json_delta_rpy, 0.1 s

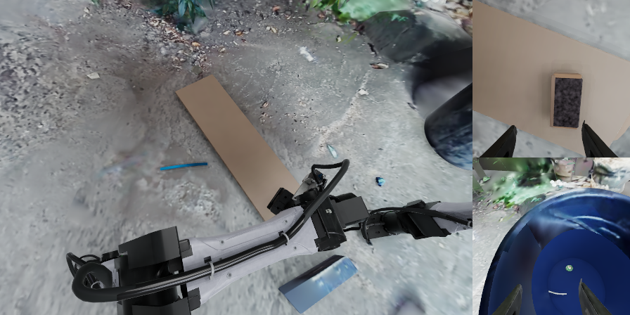R 237 -728 396, 82 -26 -51, -32 -95 -4, 55. L 94 -56 86, 26 -14 -96, -67 -74 -7, 63. Camera 60 134 632, 33 -12 -93, -15 -99 8

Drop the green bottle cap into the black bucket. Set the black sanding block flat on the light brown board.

{"right": {"position": {"x": -0.5, "y": 5.0, "z": 1.2}}, "left": {"position": {"x": -0.4, "y": 3.4, "z": 4.4}, "grip": 0.70}}
